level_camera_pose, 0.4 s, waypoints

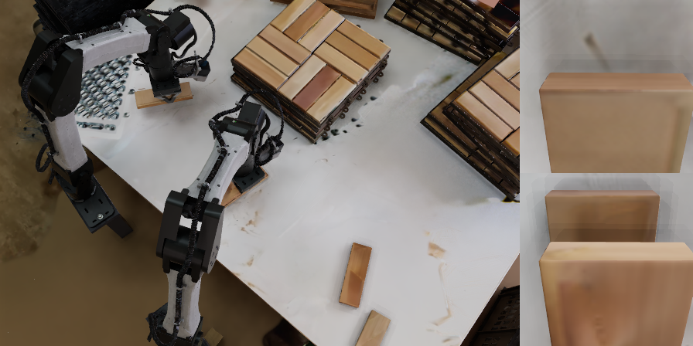R -43 1076 409, 0 100 -2, 61 -1 -79, 44. L -237 1065 651, -2 100 -1, 24 -1 -97, 46. Camera 1125, 0 93 37, 100 0 0
R489769352500600498561499421044 L441766413498600499524499403046

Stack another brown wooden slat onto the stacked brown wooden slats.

R489770354500600499561500421032 L450759402499600500549500413032
